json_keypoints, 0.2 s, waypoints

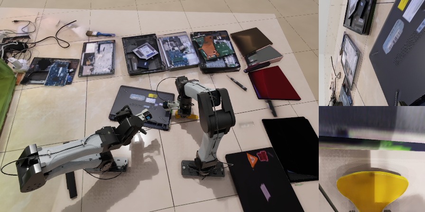R 285 -144 22, -4 -2 -100, 100 -9 -4, 27. L 226 133 145, 91 8 -41, -36 -32 -88, 52. Camera -163 -34 882, 50 2 -87, 5 -100 0
{"right": {"points": [290.0, -141.4, 142.0, 261.6, -142.1, 23.1, 308.5, -146.4, 21.2]}, "left": {"points": [117.2, 123.0, 193.6, 213.2, 121.6, 113.2, 239.4, 144.6, 176.3]}}

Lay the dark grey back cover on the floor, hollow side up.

{"right": {"points": [297.0, -138.8, 150.7, 285.0, -138.5, 30.9, 304.9, -140.7, 30.6]}, "left": {"points": [117.2, 123.4, 193.8, 213.3, 121.9, 113.5, 239.4, 144.8, 176.4]}}
